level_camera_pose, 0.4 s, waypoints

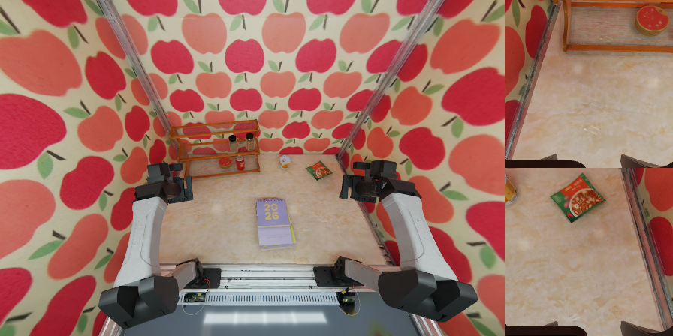R 431 599 329, 9 83 55, 99 0 -16, 74. L -314 597 326, -11 81 57, 98 2 18, 73. Camera 799, 0 76 65, 100 1 0
R608650332509583555599500484074 L422649332489581557598502518073

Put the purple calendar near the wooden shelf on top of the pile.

L422650330490583555598500518074
